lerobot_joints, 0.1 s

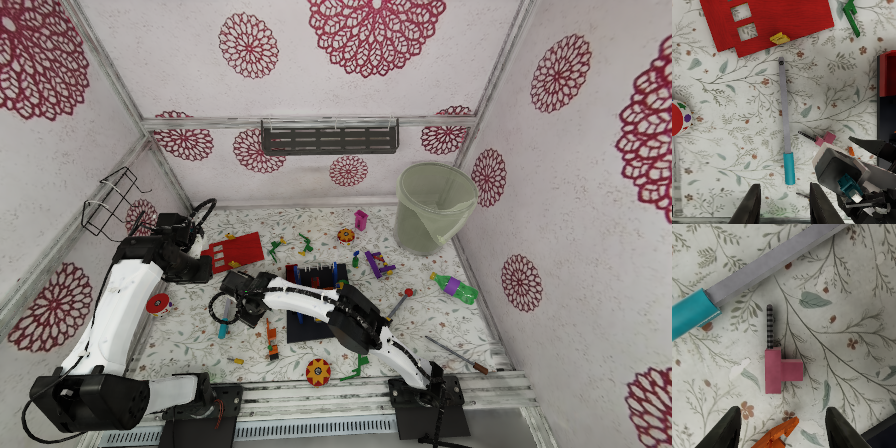R joints 65 137 119 -53 1 5, 232 195 69, 18 31 -94, 87 -49 1, 57. L joints 0 76 79 -75 0 -1, 270 303 234, 32 0 -95, 0 -100 0, 30. Camera -116 -46 884, 65 -3 -76, -4 -100 0
{"right_j1.pos": 65.2, "right_j2.pos": 137.1, "right_j3.pos": 119.4, "right_j4.pos": -52.7, "right_j5.pos": 1.0, "right_j6.pos": 5.1, "right_grip.pos": 60, "left_j1.pos": -0.3, "left_j2.pos": 76.3, "left_j3.pos": 79.3, "left_j4.pos": -75.2, "left_j5.pos": 0.2, "left_j6.pos": -0.6, "left_grip.pos": 32}

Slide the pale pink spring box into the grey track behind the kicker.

{"right_j1.pos": 64.6, "right_j2.pos": 139.4, "right_j3.pos": 118.7, "right_j4.pos": -50.5, "right_j5.pos": 0.1, "right_j6.pos": 4.7, "right_grip.pos": 61, "left_j1.pos": -0.3, "left_j2.pos": 76.3, "left_j3.pos": 79.3, "left_j4.pos": -75.2, "left_j5.pos": 0.2, "left_j6.pos": -0.6, "left_grip.pos": 31}
